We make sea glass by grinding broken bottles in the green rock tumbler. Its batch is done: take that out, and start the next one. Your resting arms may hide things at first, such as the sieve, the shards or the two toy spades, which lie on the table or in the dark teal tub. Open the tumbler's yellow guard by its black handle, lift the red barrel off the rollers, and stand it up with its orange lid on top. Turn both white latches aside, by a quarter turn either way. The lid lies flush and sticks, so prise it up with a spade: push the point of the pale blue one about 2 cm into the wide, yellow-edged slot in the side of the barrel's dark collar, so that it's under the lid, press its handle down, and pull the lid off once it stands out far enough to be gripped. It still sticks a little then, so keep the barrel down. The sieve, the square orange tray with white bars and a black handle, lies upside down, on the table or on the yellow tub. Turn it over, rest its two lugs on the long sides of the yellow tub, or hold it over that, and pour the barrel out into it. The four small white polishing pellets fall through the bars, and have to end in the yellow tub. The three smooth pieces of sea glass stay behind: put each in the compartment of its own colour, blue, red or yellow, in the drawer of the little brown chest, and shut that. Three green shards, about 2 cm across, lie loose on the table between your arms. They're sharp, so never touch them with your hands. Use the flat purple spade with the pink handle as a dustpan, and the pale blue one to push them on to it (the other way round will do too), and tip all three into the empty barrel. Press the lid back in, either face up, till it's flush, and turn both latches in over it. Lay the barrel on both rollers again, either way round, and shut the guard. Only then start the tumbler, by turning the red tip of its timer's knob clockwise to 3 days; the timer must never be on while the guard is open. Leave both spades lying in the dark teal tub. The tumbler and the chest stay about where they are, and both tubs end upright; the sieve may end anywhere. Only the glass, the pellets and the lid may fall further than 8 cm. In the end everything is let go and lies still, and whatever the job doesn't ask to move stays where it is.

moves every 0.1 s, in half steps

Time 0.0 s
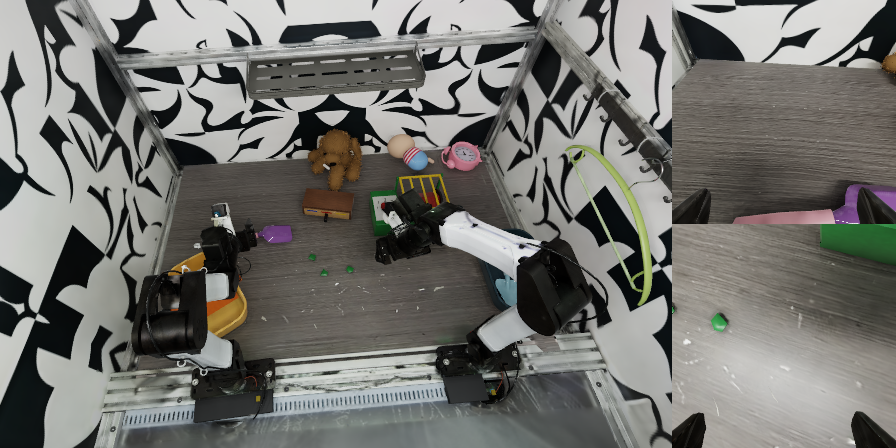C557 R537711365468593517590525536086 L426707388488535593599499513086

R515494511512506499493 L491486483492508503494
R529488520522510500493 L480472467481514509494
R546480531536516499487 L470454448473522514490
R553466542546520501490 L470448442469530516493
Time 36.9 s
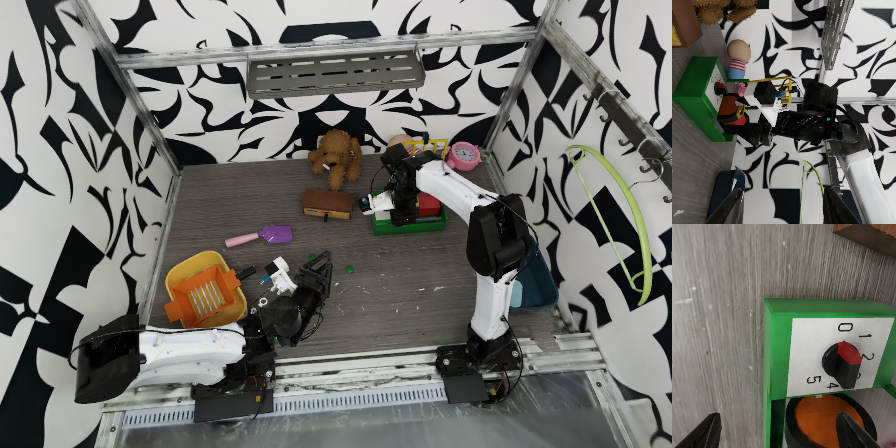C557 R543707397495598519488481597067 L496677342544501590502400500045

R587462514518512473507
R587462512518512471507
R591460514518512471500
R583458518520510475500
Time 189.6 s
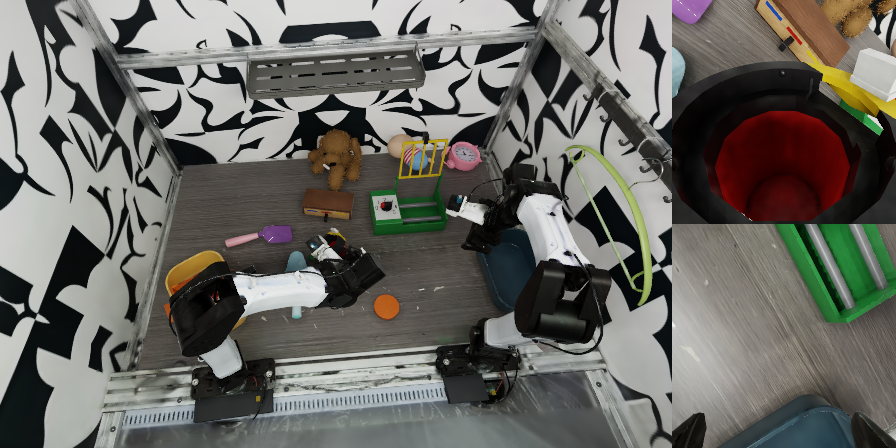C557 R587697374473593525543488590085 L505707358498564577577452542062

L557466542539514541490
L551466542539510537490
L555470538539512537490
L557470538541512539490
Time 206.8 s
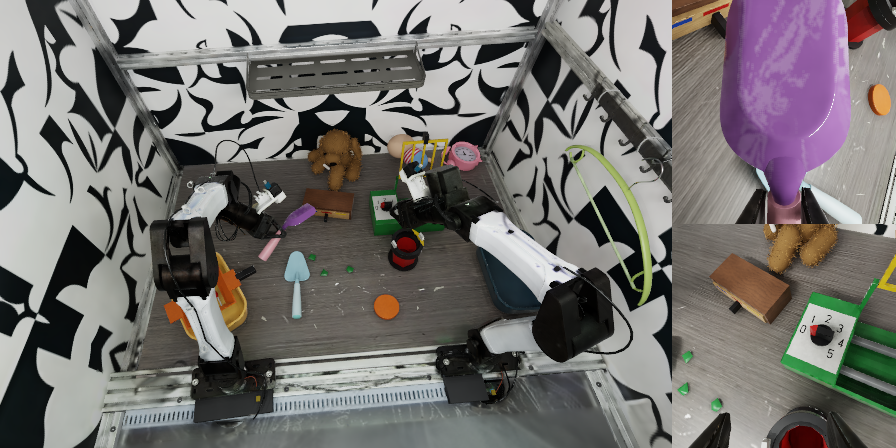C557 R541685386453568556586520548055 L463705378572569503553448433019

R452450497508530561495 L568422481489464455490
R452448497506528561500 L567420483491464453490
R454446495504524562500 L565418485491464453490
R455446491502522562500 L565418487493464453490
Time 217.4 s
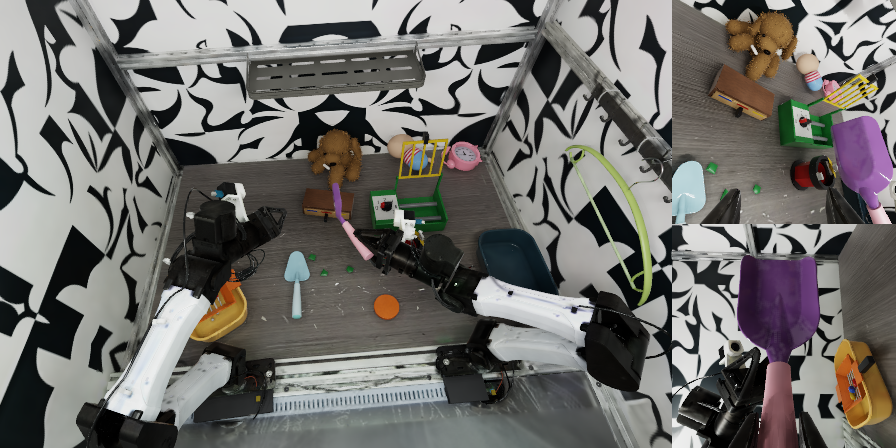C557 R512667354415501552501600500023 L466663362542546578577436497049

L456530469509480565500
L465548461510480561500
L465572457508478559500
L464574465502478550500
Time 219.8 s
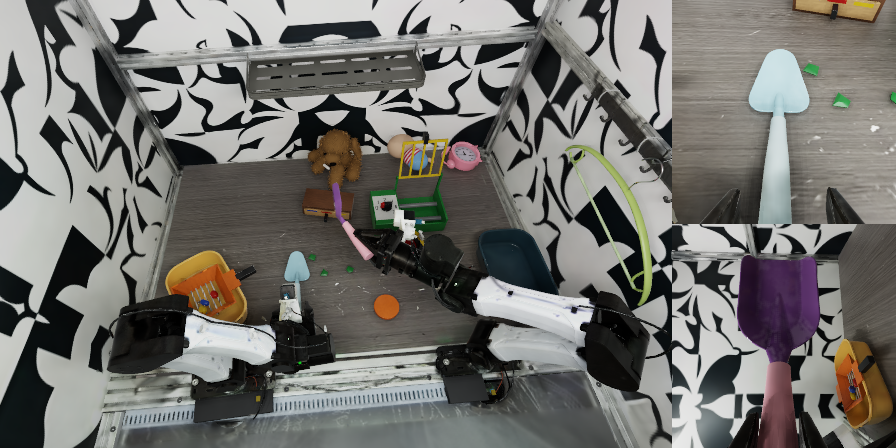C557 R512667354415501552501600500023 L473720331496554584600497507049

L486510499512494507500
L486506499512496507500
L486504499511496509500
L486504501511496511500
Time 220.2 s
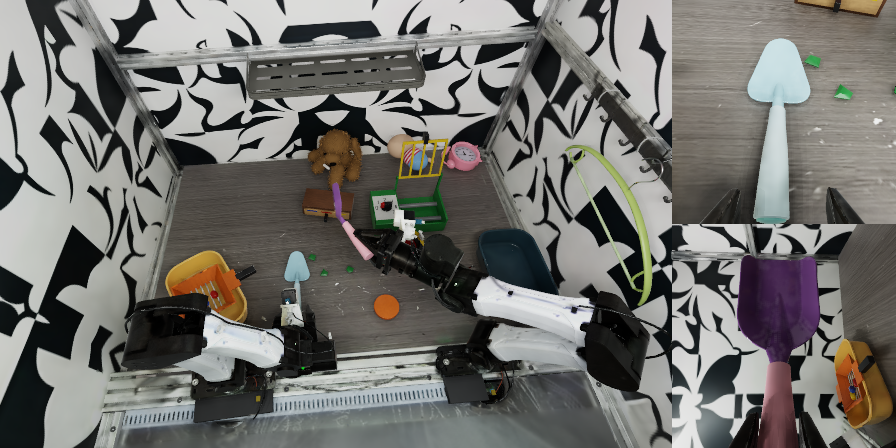C557 R512667354415501552501600500023 L474723330495554584600496508049

L486506501511496513500
L488498503511498509500
L490490505511498509500
L489486507512500507500
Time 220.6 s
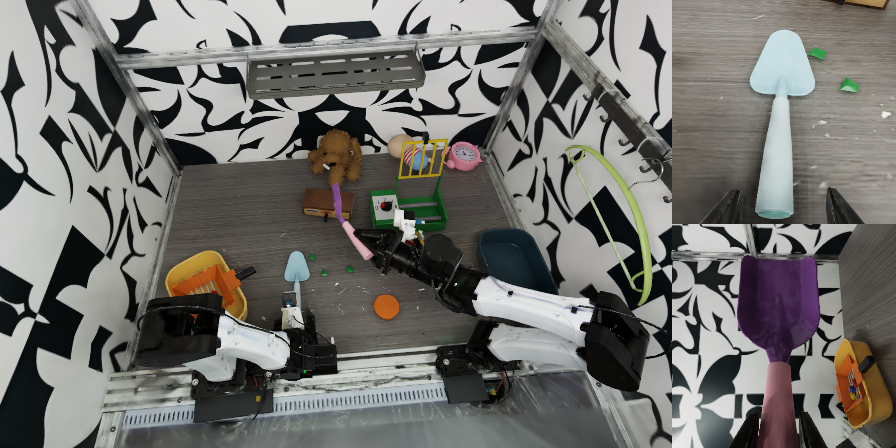C557 R512667354415501552501600500023 L474725329494554584600497509049

L487486507511500509500
L487486507511500511500
L485486507511500511500
L485488507509500513500
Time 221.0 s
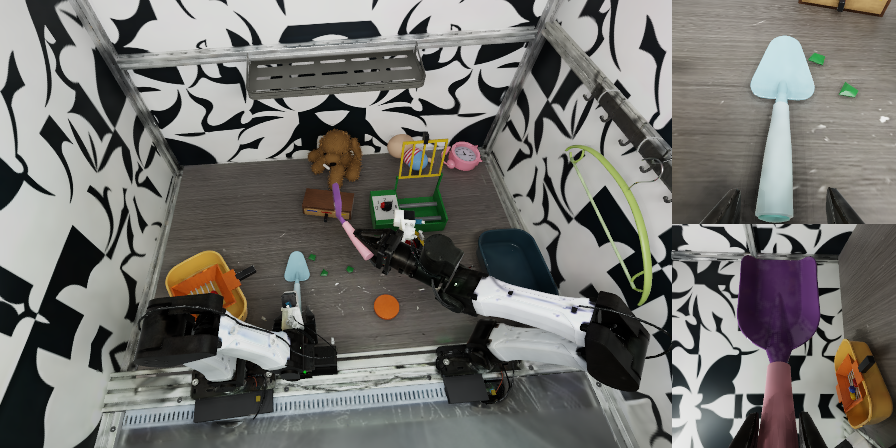C557 R512667354415501552501600500023 L473724329493551586600497510049

L490490505505500510500
L492494503504500506500
L496496502
L500498500
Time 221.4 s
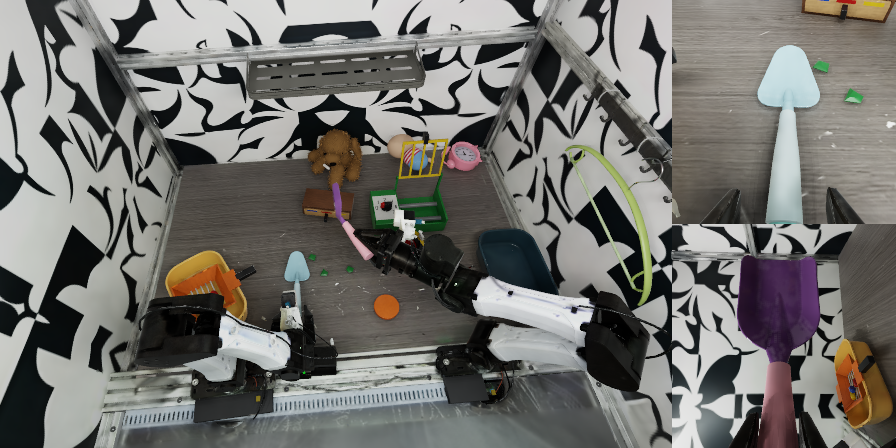C557 R512667354415501552501600500023 L472723330491549587600501509049

hold
hold
hold
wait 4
L499520514504502500500
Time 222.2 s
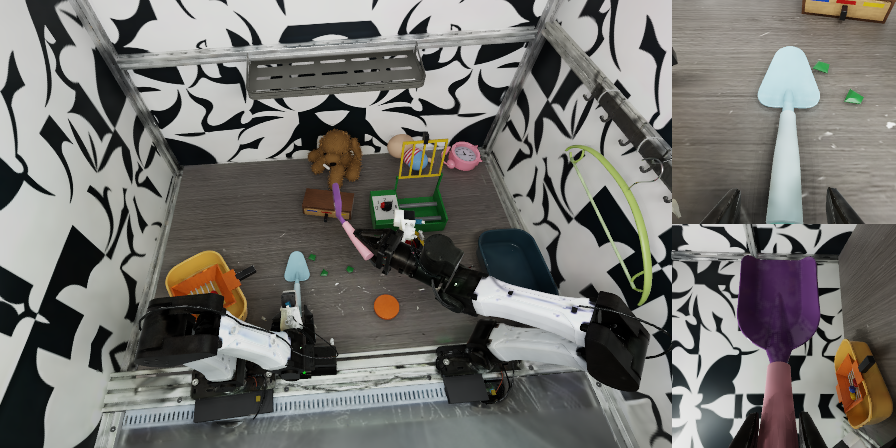C557 R512667354415501552501600500023 L472723330492549587600500509049

L498534524506504500500
L496540530508504501500
L500532530508506501500
L512522529508506497500
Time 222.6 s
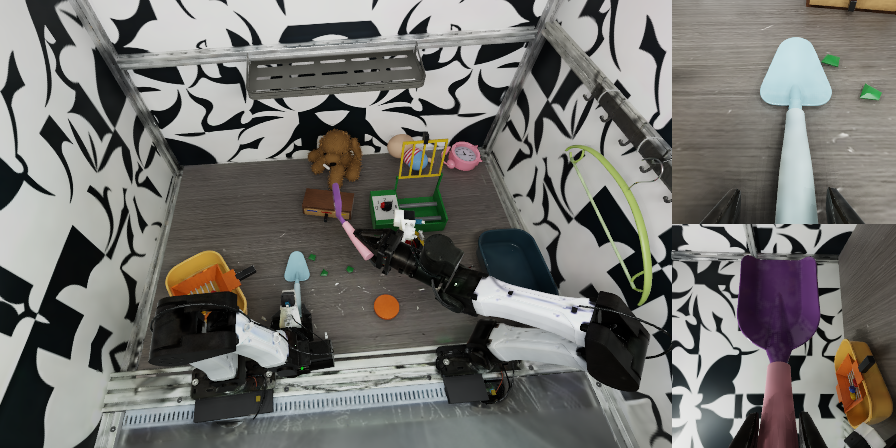C557 R512667354415501552501600500023 L470729333491547588600503509049

L514516529506506494500
L513508521506504496500
L509506517504504496500
L507506515504504496500
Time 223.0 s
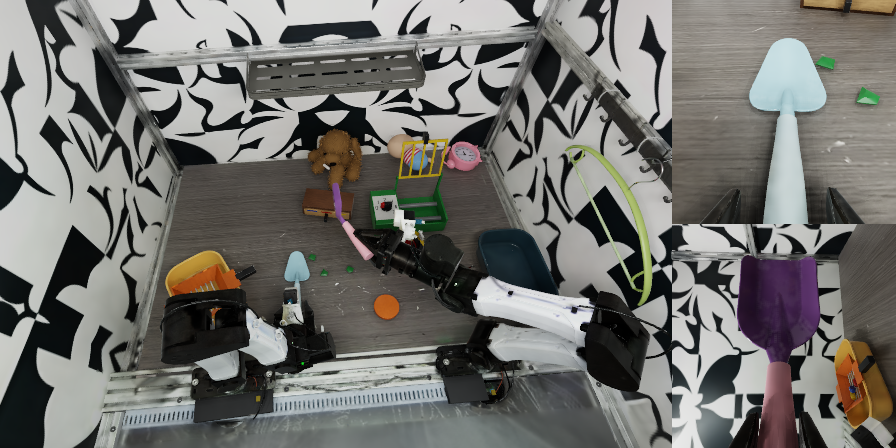C557 R512667354415501552501600500023 L472731336492546589600502508049

L499510518
L499512518
L501512518
L505508512
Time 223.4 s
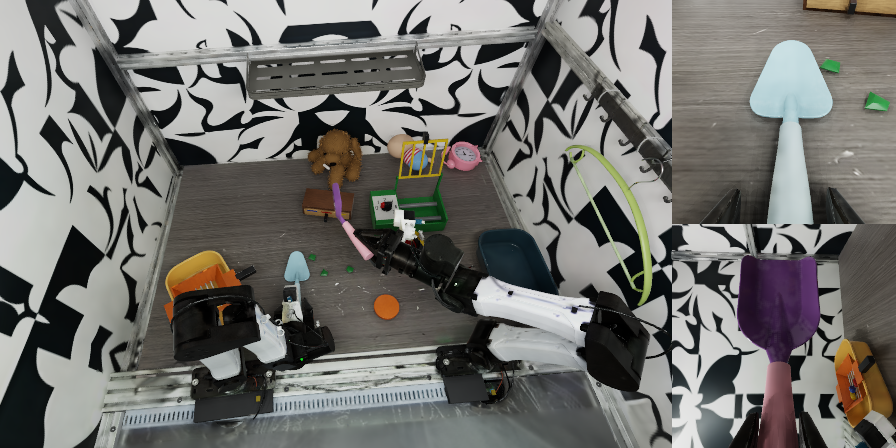C557 R512667354415501552501600500023 L471732339491544589600502508049

L506506506
L506504502
L500506500
L498506498
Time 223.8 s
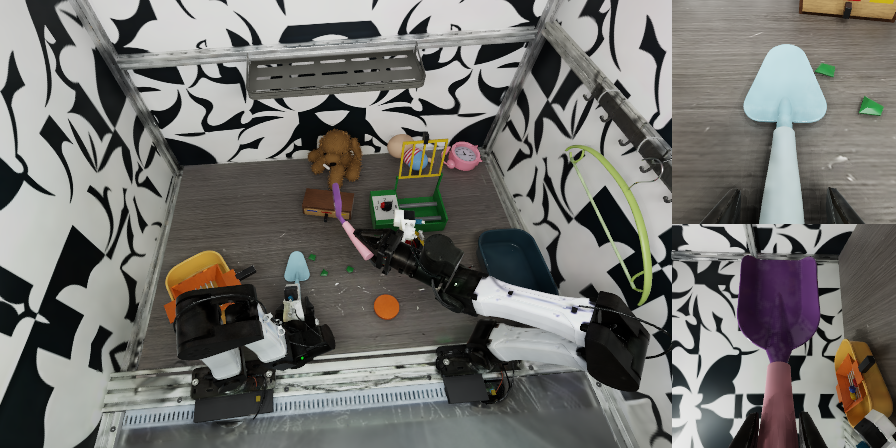C557 R512667354415501552501600500023 L472732340493543590600501508049

L496508498
L498506498
L500506500496502500460
L500504500498502500460
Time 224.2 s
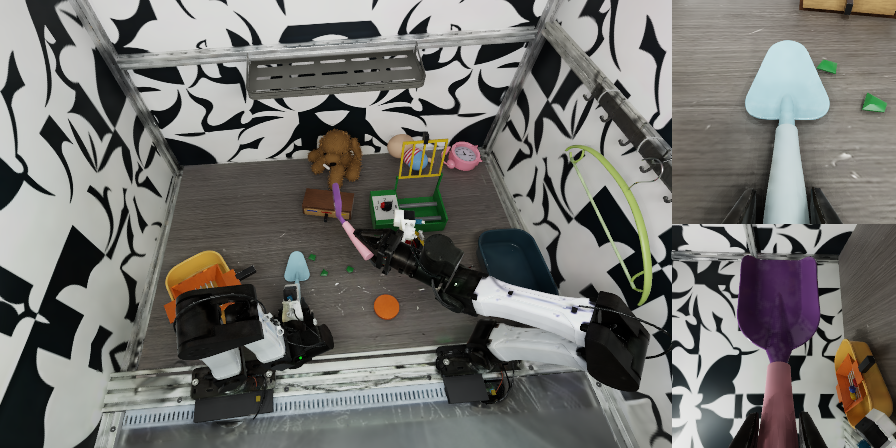C557 R512667354415501552501600500023 L471733340493544589600501507027

L500502500498500500470
L500502498498500500478
L500502498498500500478
L500502498498500500478
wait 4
R506512498505494490490 L502470500
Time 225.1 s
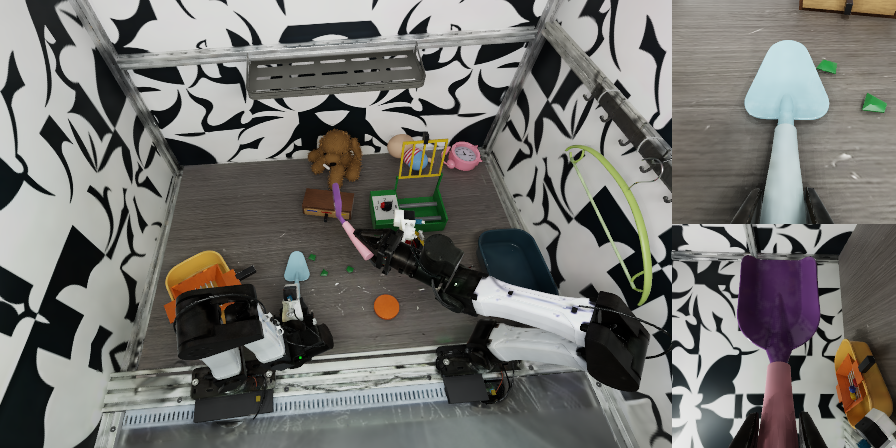C557 R512667354414501552501600500023 L471733340494545589600501507023

R514524497511488481490 L502440500
R512524497511488481490 L502442500
R514536497512486475490 L500434506498496498490
R513548493512484471490 L491434507490494501490
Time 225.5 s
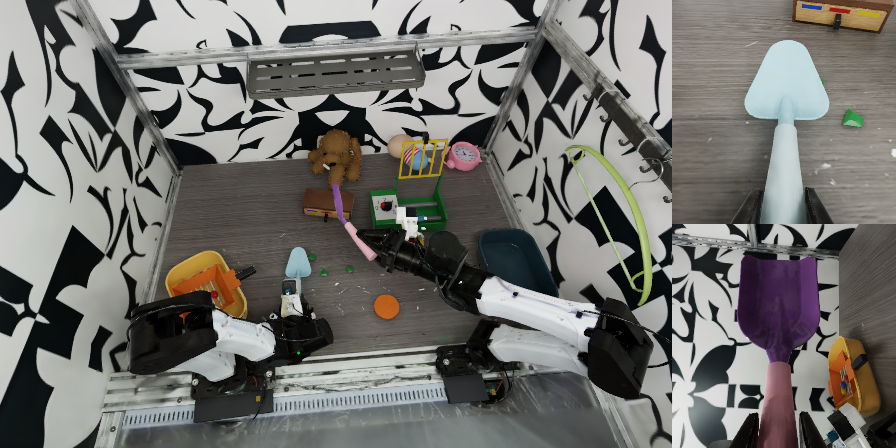C557 R514667353412503547506600507023 L473724339496548588600497506023

R517554493514482467490 L495416512486492495490
R521554491517480465490 L499406514485492489490
R519558487517478463490 L497414512479492490490
R519558487515478463490 L493424510474492492490
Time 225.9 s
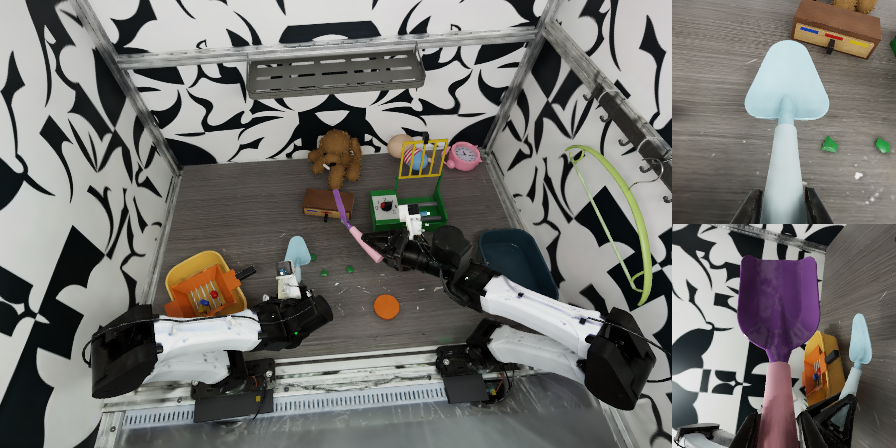C557 R517672354410511541519597516023 L474709342497556583599488511023

R521562485517476459490 L499428510469492486490
R525562486521474455490 L505432512465492480490
R529560486523470454490 L509442515464492473490
R529560484525468454490 L513450513462492469490
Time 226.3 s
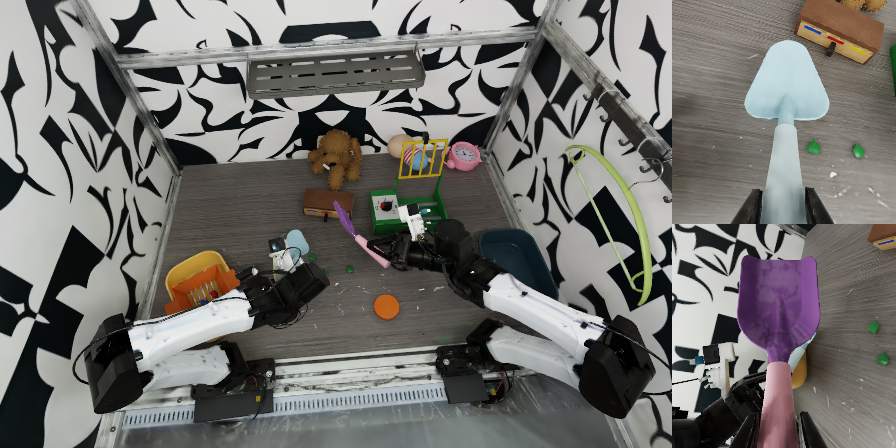C557 R521678353409524534535590528023 L475698345500570571596480520023

R531562482525466452490 L519466513460492467490
R531568480523466452490 L523474514460492465490
R531572480521466451490 L527484516460492465490
R533574480519466451490 L531486516463492463490
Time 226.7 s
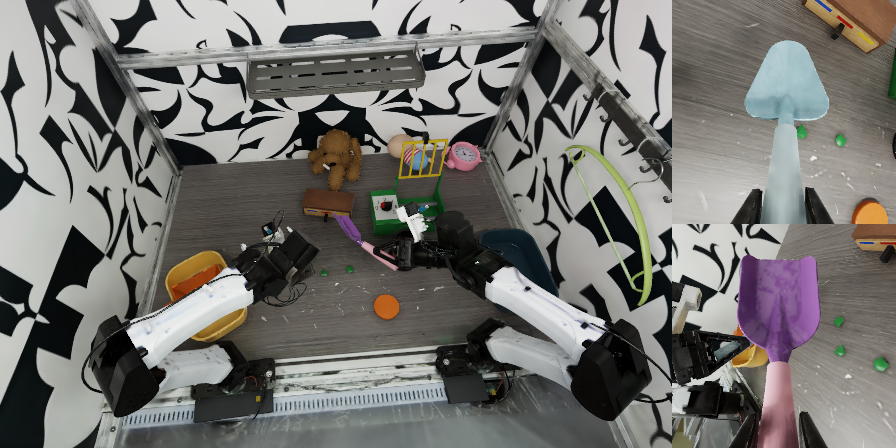C557 R525684353412539527547576545023 L476695348507584554590471533023

R536574478519468451490 L533488518465492461490
R538572479519468451490 L535488520465492459490
R540570479519468451490 L534486522465492459490
R541572483519468451490 L538484525467492458490
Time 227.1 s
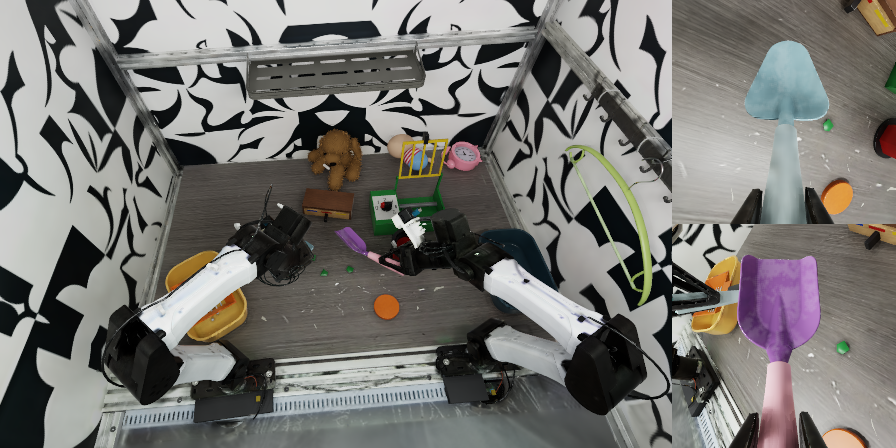C557 R529691351418554521554558561023 L478695350519592536581465547023

R543570485520470449490 L538484527467492458490
R545570485520472449490 L538486525467492458490
R547568485520472449490 L536486527467490460490
R547570485518472449490 L536486527467490460490
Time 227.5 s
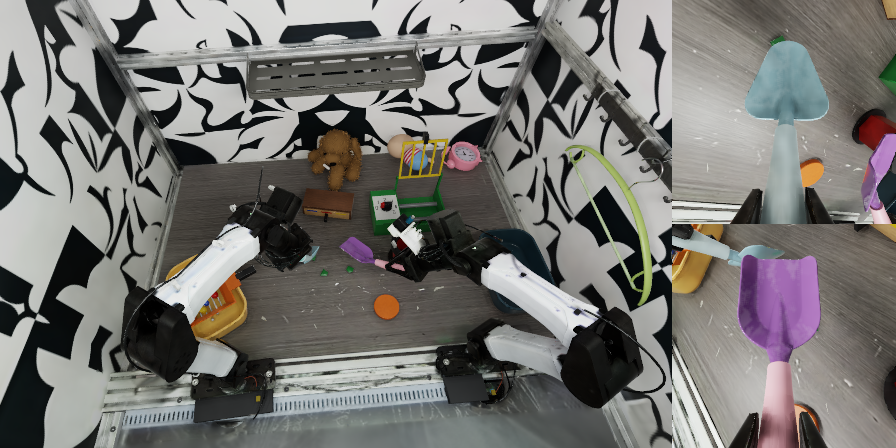C557 R534698351429568519555537575023 L481695354533592519571462560023

R549570485518472449490 L536486527467490460490
R549568485518472449490 L534486528467490458490
R547566483518472449490 L534488526467490458490
R548568479516472449490 L534486526467490458490
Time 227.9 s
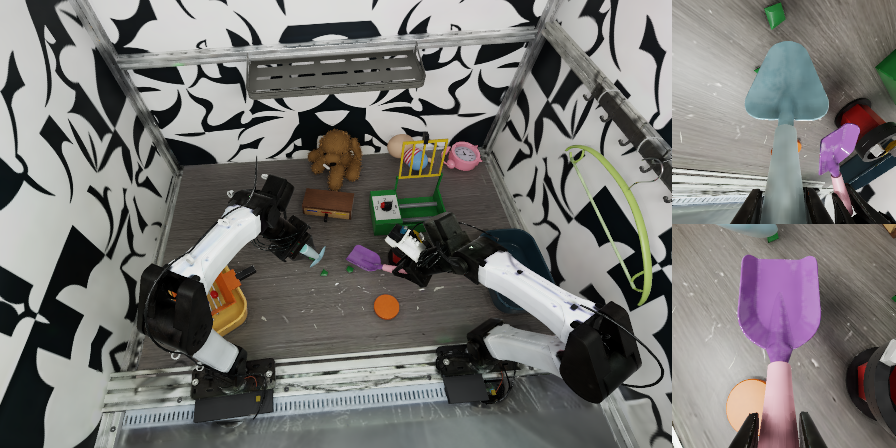C557 R538705351442578522551514585023 L484696357549587503559464573023

R545572481513474453490 L534482526467490458490
R546576479509478455490 L534478528465490457490
R533586480501484464490 L532478524467490460490
R521584483496490474490 L531480520470492464490
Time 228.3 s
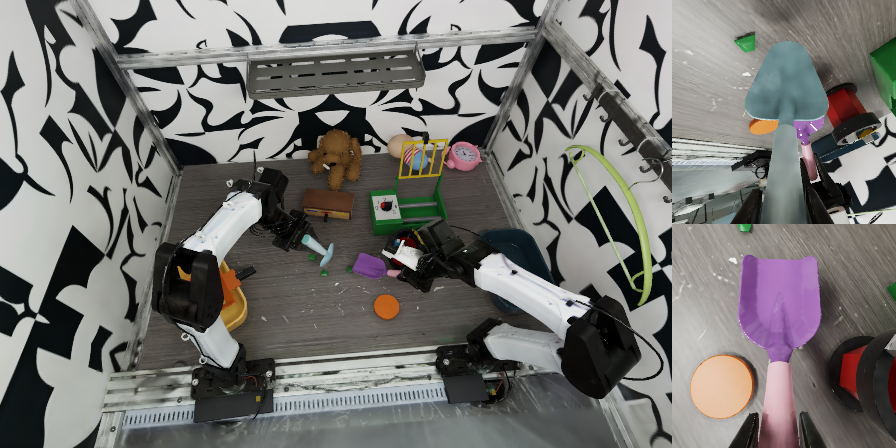C557 R542712351453585524543498590023 L487695362564577492548469582023

R513568487493496483490 L525482512480494473490
R509554489493498489490 L522494508489498481490
R505544488492498493490 L520506505497498488490
R505544486492498493490 L518514505499498490490
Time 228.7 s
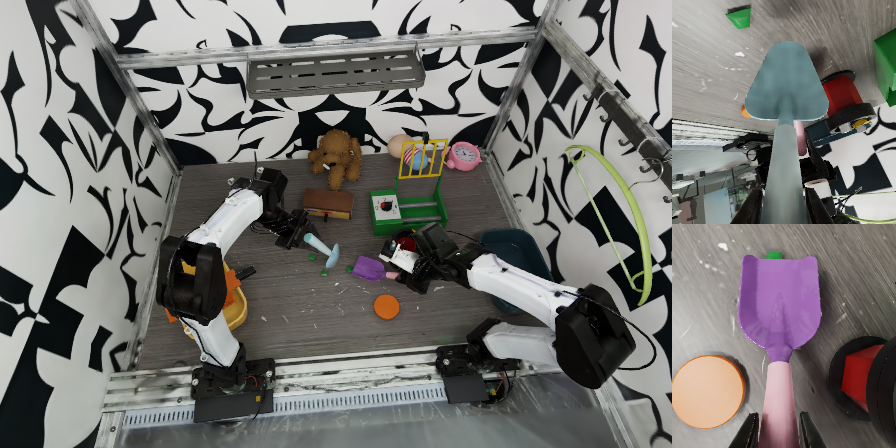C557 R541716352455586525542496591023 L489695362569571488544472585023

R507546482491498491490 L516522505499500492490
R510540479489500491490 L516522505500500494490
R514536479489500491490 L516520507502500494490
R516534477487500491490 L518522505
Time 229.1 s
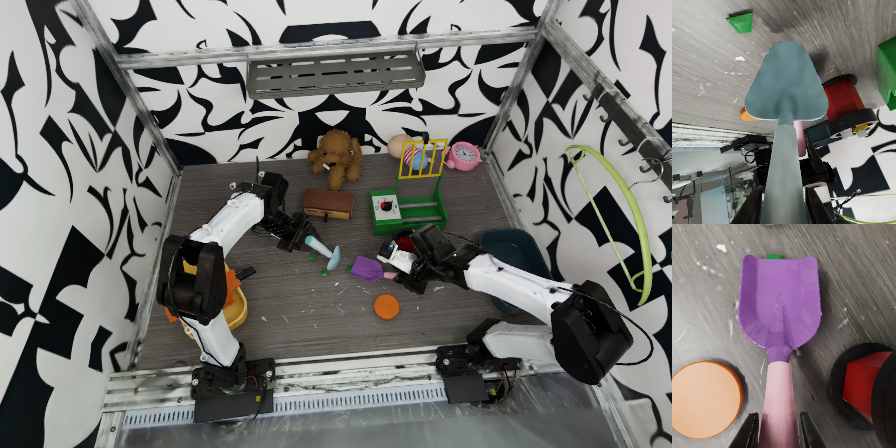C557 R540717353455585526541494591023 L489698362570570488542472586023

R518534477487500491490 L518520503
R518534475487500491490 L518516505502502494490
R518534475487500491490 L514510507502502494490
R516530477486500493490 L512506507
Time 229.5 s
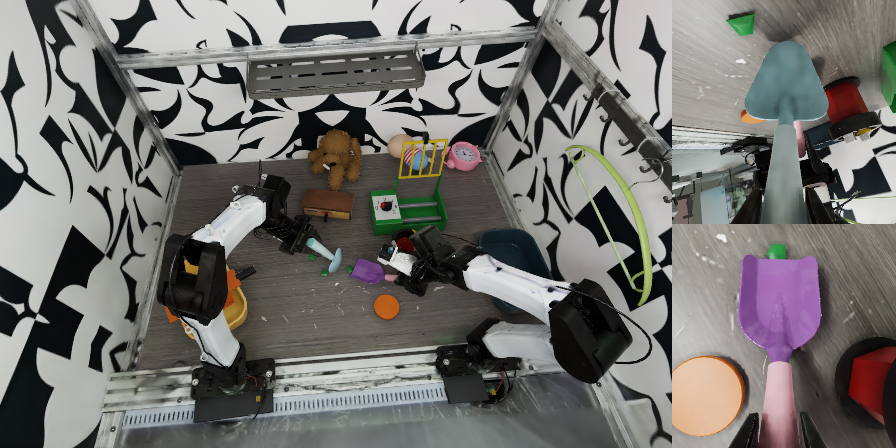C557 R541720351456587524541496591023 L490700361570570488542472586023

R511520483490500495490 L512506505
R507510488494500498490 L510506505
R504504494 L510506505
R504504494 L508504503
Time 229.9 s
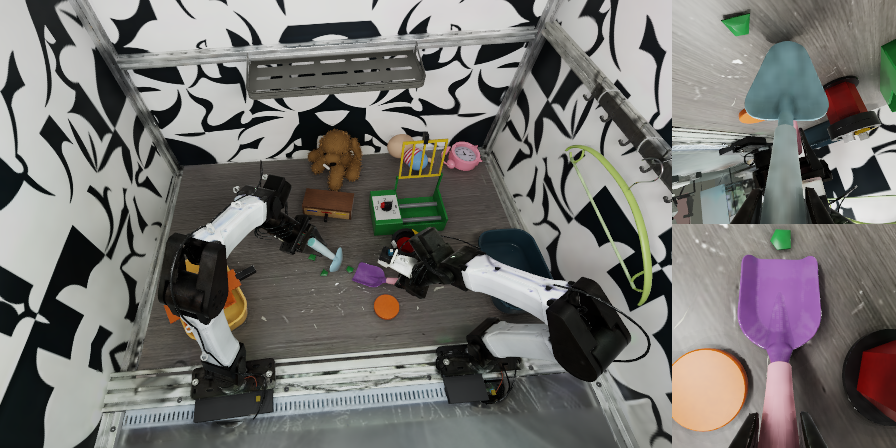C557 R541721350457588522541497591023 L491700362571569488542472586023

R504504494 L506502500
R503504492
R503504492
R502504494
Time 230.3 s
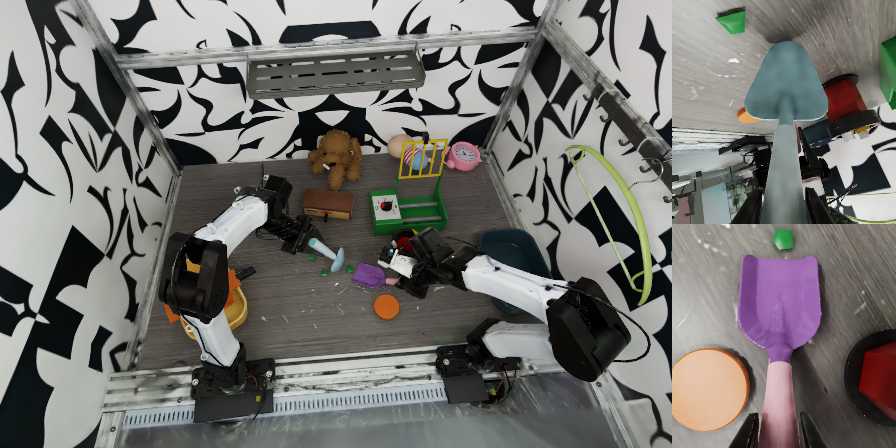C557 R541721350457588522541498591023 L492701362572569488542471586023

R504504494
R504502496
R504502496
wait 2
R500504498498502500490
R500508498
R500508498
R502508500
R502506500
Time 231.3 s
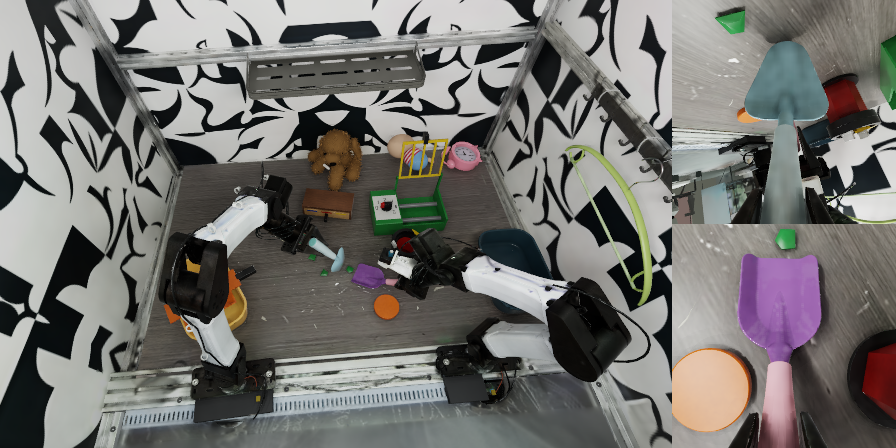C557 R541721350456587521541498591023 L492701362572569488542471586023

R502504500
R502504500 L512502499
R502504500 L524502496
R502504500 L535502490
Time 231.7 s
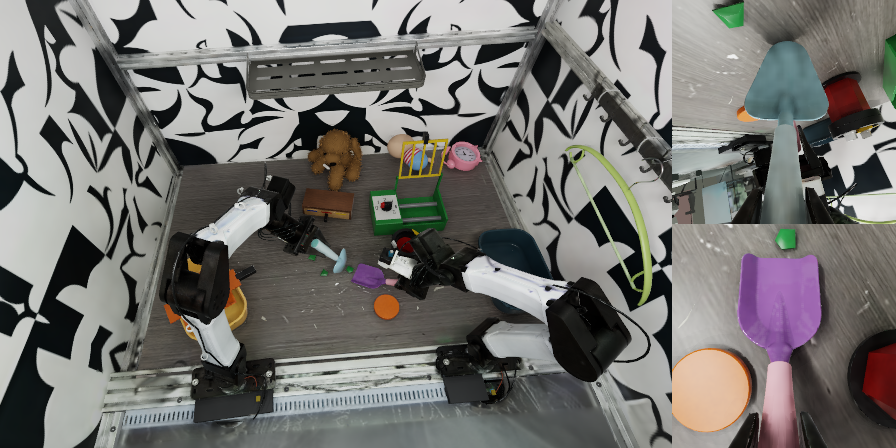C557 R541721350456587521541498591023 L494701361572568487543471586023

R502504500 L537500489
R502504502 L521500493
R502504502 L516496495504496504490
R502504500 L512494495504496506490
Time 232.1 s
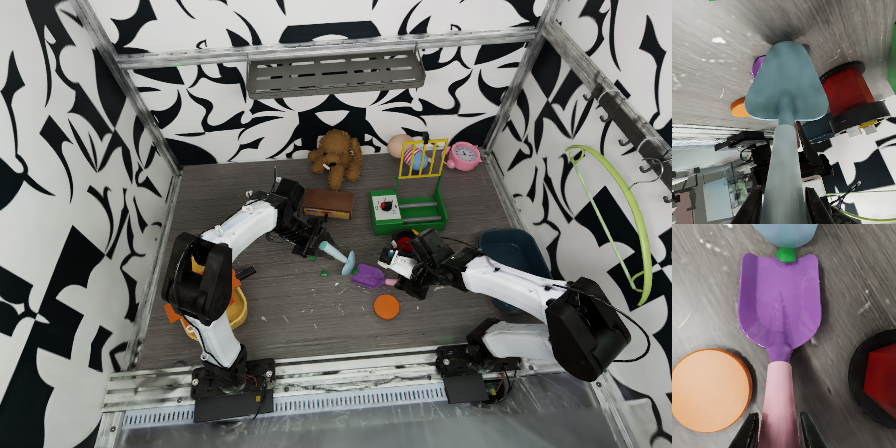C557 R541722350456587521541499591023 L499701359573567486543471585023

L515492493504496506490
L506492494504496504490
L504492496506496504490
L506492496506496504490
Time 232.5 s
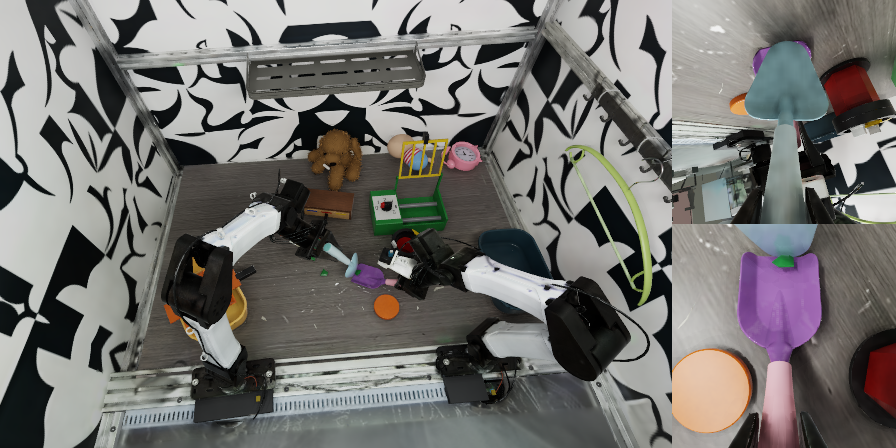C557 R541722350456587521541499591023 L501701358572568486543472586023

L510492495506498504490
L513490493506498502490
L513492493
L511492493
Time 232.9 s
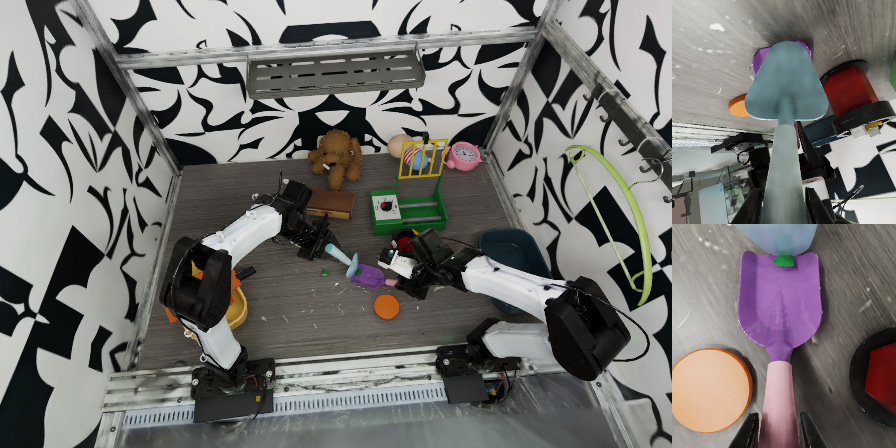C557 R541722349457588521542499591023 L502701357571569488542472586023

L508492495
L508492497
L508492497
L506492496
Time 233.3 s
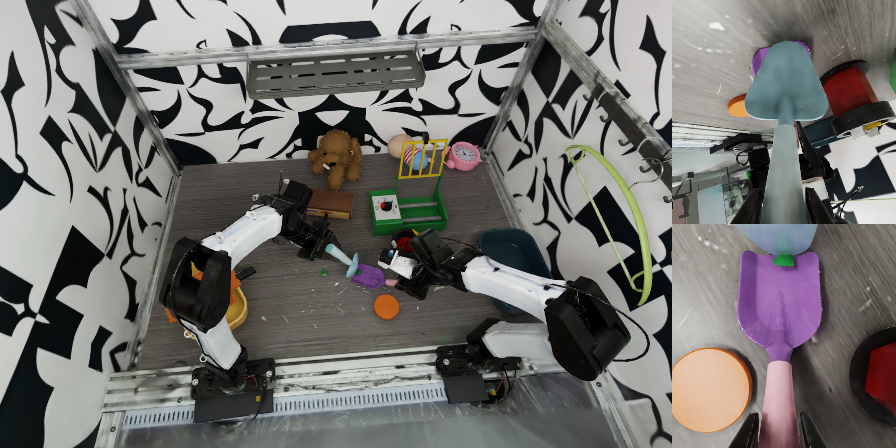C557 R541722349457588521542499591023 L502701357571570489542472587023

L506492496
L504492496
L504492498
L504492498
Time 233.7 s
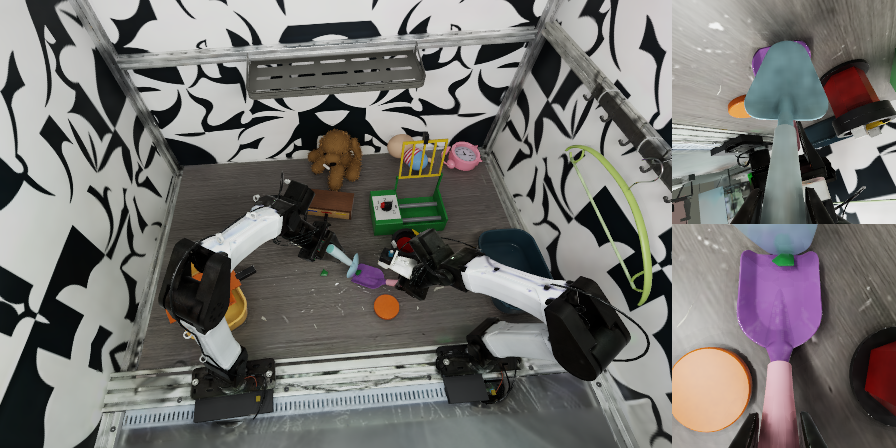C557 R541722349457588521542499591023 L503701357571570489542471586023

L504494498
L504494498
L504494498
L502494500
L502494500
L502494500
L502494500
L502494500
L502496500
L502496500
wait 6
L479478511
L459460519
L459460519
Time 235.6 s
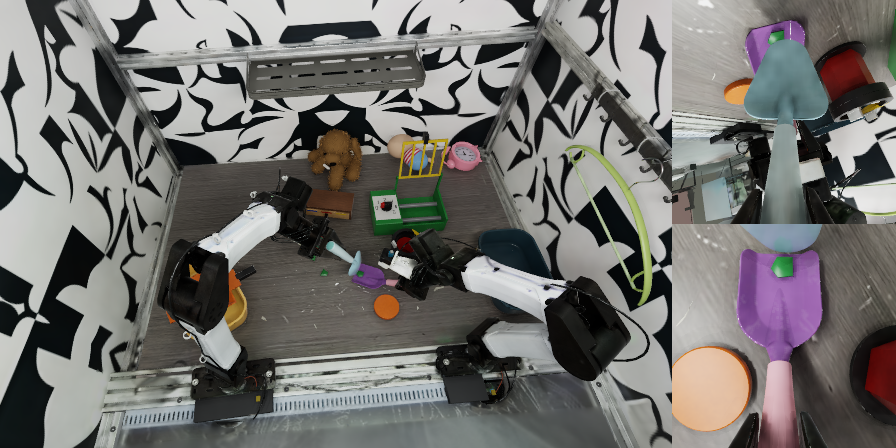C557 R541722349457588521542499591023 L503695358575566488542469585023

L430478521501498508490
L411498510499500514490
L401504507497500516490
R500496502504500506490 L393510504499500514490
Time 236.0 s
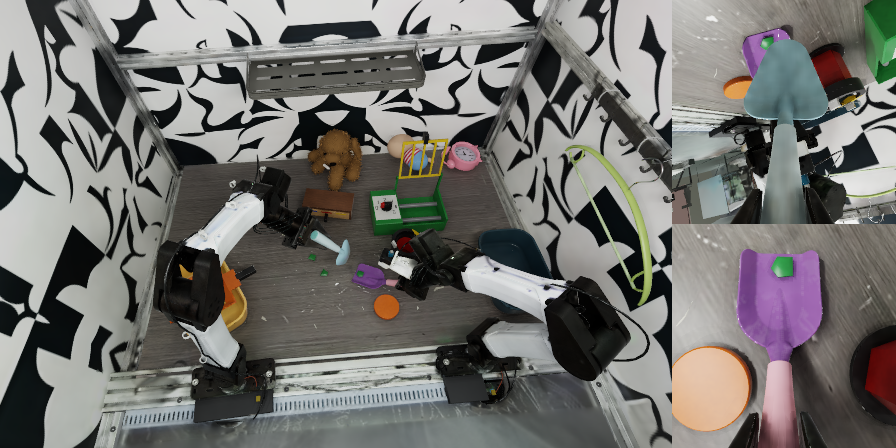C557 R542722349457588521542499591023 L493690361577564490539466586023

R498492502507500515490 L394518498499504514490
R498490500511500521490 L392526492497504514490
R486480499510500523490 L396534491497506514490
R472468500512498523490 L403544487495506514490
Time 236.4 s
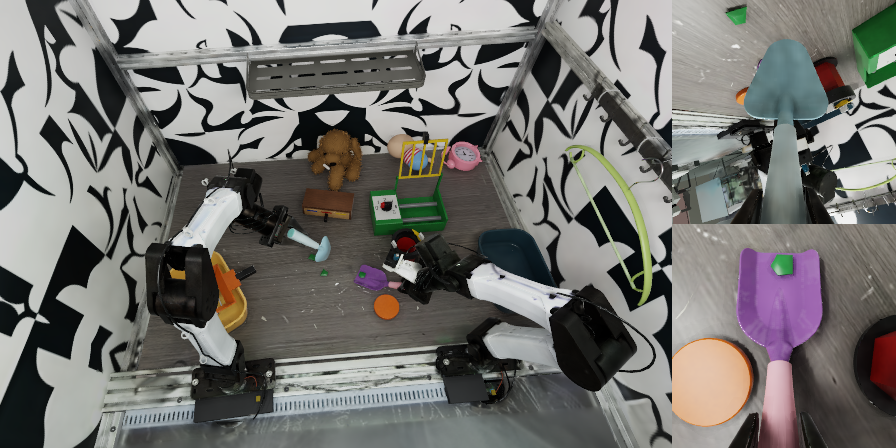C557 R544724348454586523544499590023 L479689363577563493538464585023

R440456500507496513490 L433556483493508514490
R416444498502498502490 L461566481489508513490
R414442502500498498490 L482566477487508515490
R419446512500506496490 L487568479487504515490
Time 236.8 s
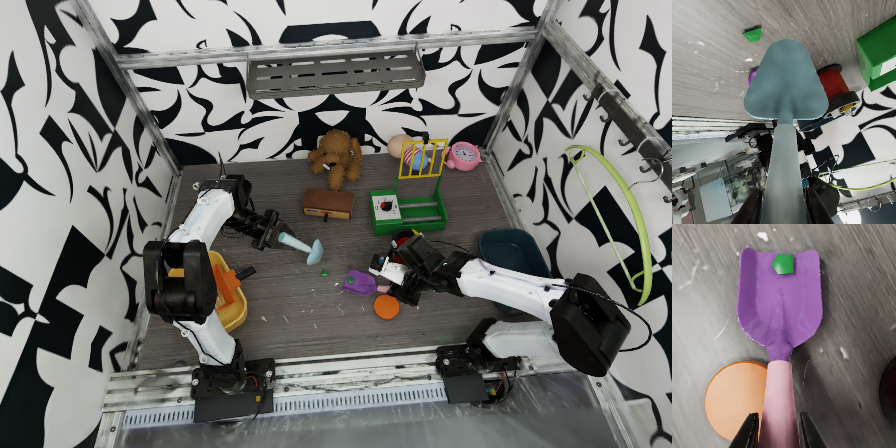C557 R534720345457588518539500592023 L474693362577563492539463584023

R435460513500510496490 L489564485489504515490
R443470508498508496490 L487562487491502515490
R455480513502508502490 L485552491491500515490
R463488517506506506490 L482546493489500515490
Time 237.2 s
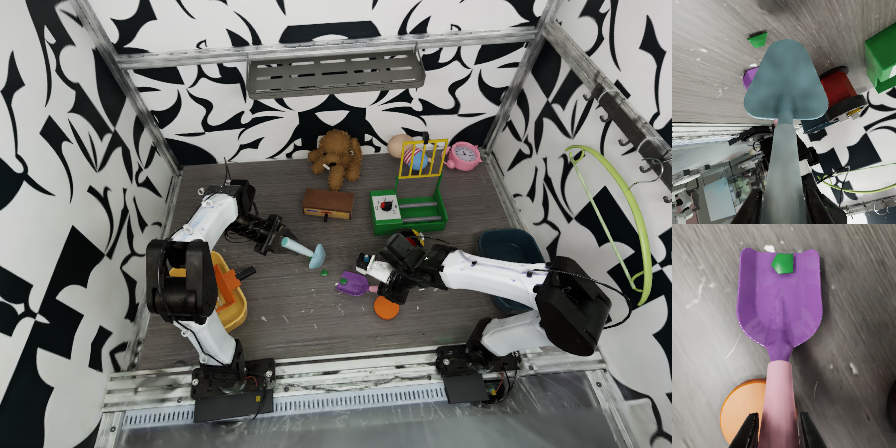C557 R529720344464592516541500591023 L476696361577563491540462584023

R467494518507504511490 L480538493489500515490
R469496518505502510490 L481538491489500515490
R471498516505502508490 L481538491489500515490
R473500512505502508490 L481538491489500515490
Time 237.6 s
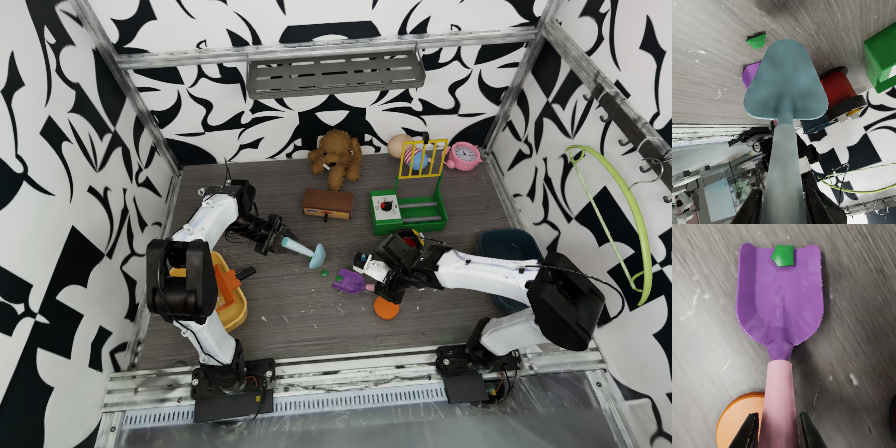C557 R527721346463591518542499591023 L476697361577563491540462584023

R473502512503502508490 L481536491489500515490
R475504510503500508490 L483530491491500515490
R479502507503500508490 L485520491493500512490
R484498505504500506490 L488510493495500508490
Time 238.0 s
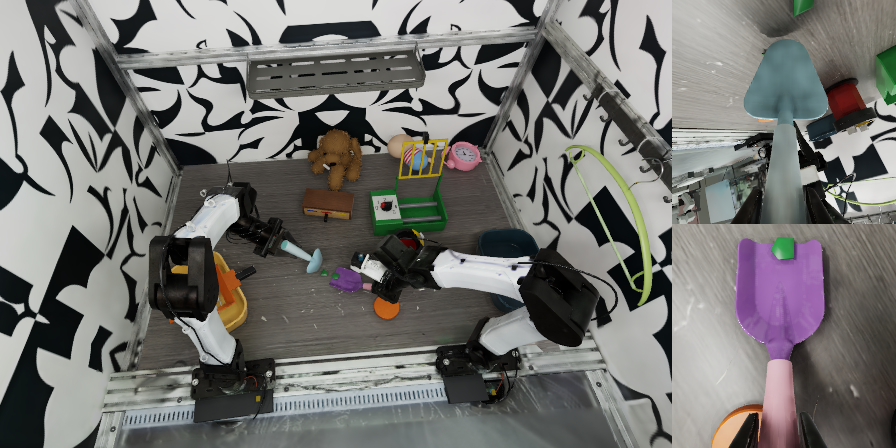C557 R525723347462591519542499591023 L474700360574566489542467585023

R486496503502500506490 L492506495496500506490
R486496501 L496504498
R486494501
R486494501
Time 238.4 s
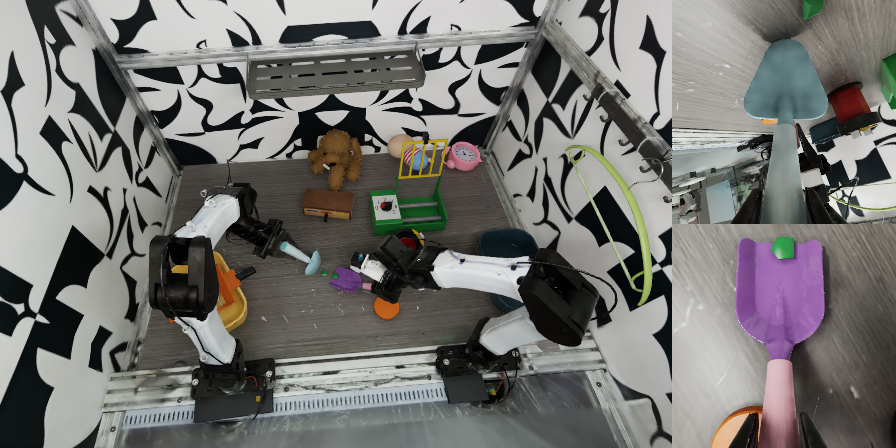C557 R525723347462591519543499591023 L474701360573567488543469585023

R488494501
R490494503
R492494503
R492494503
R492494503
R492494503
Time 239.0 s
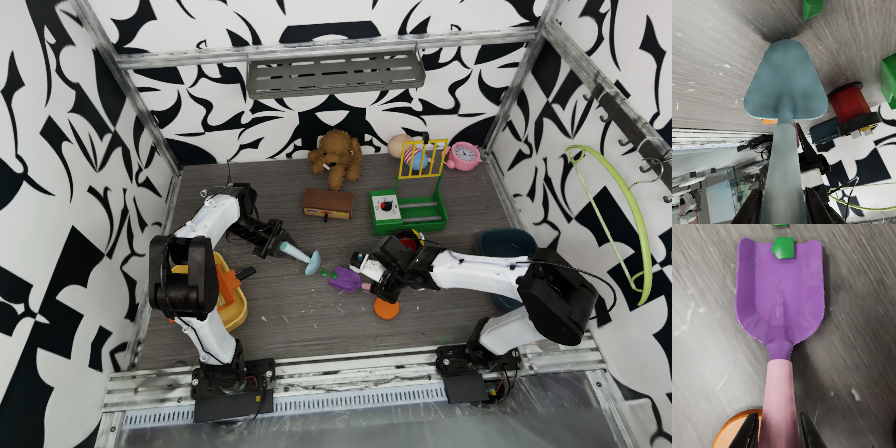C557 R524723347462590519543499590023 L474701360573567488543469585023

R494494502
R494496502
R496496500
R496496500
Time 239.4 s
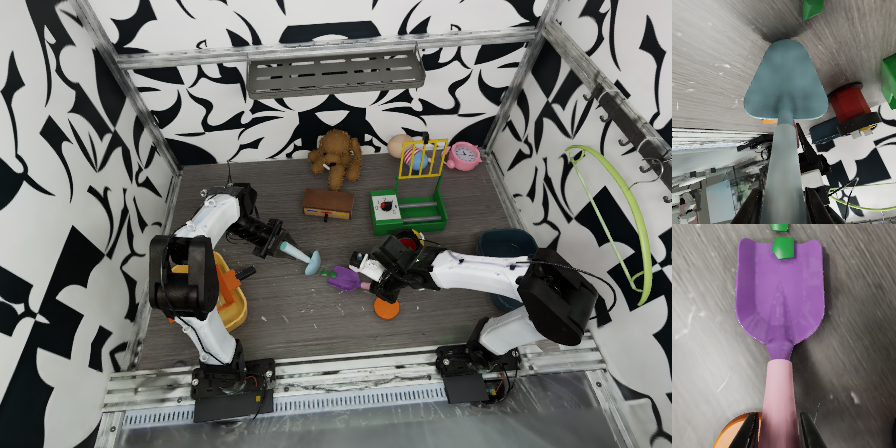C557 R524723347461590520543499590023 L474701360573567488543469585023

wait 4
R500498502498500494490
R502500502495500486490
R502500502495500486490
R504500504497502490490
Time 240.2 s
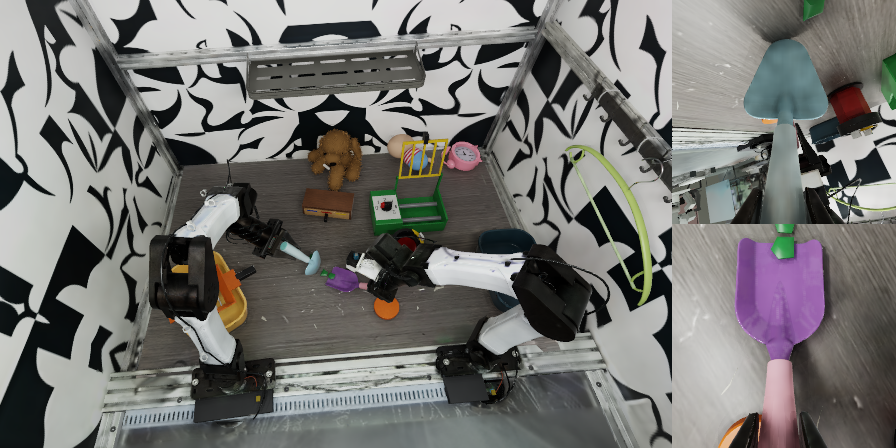C557 R523722347463591517542500591023 L474701360573567488543469585023

R510502501499502492490
R510502501499502492490
R510502501499502492490 L511498493
R510502501499502492490 L521496485502498500490
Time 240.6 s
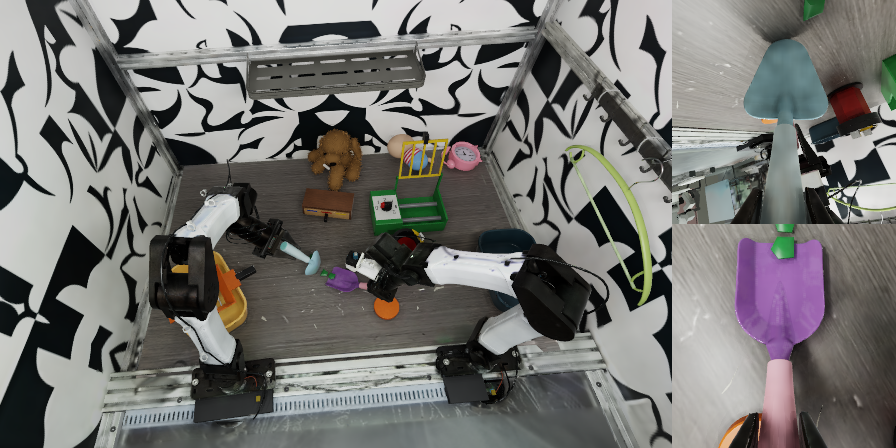C557 R523722347464592517542500591023 L474701360573567488542470586023

R510504501500502494490 L534494478
R508504501 L542494475
R508504501 L533496482
R508504501 L529492490
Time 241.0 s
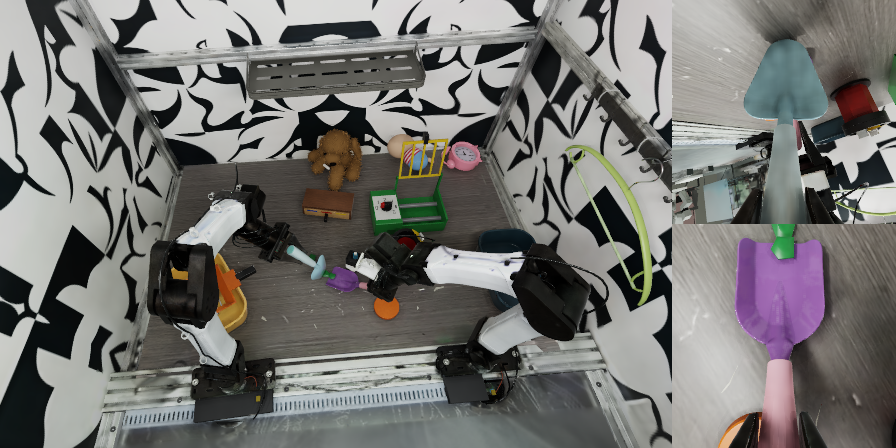C557 R523722347464592517542500591023 L478701356572568487542472586023

R508504501 L527490492506500498490
R506504500 L529488488508500499490
R506504500 L525488490508502497490
R504504500 L521488491508500495490
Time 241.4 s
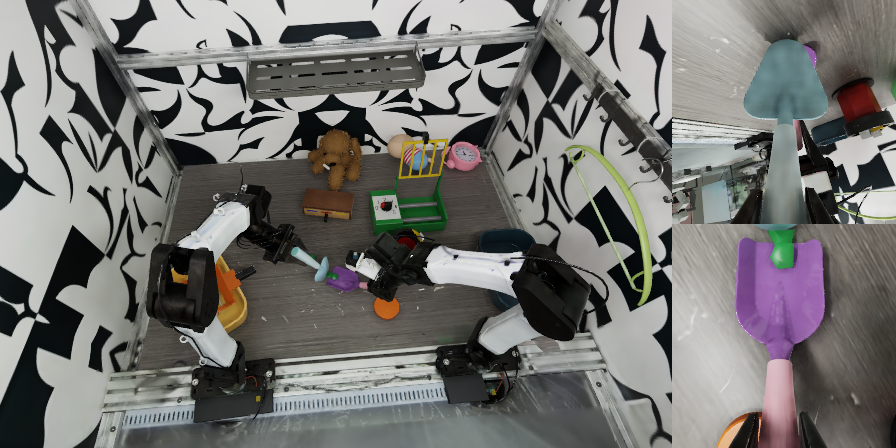C557 R523722347465592517542499591023 L481701355571569487542474587023

R504504500 L522488496508500495490
R504504500 L527488494508502495490
R504504500 L529486492510504495490
R504504498 L525486492510502495490
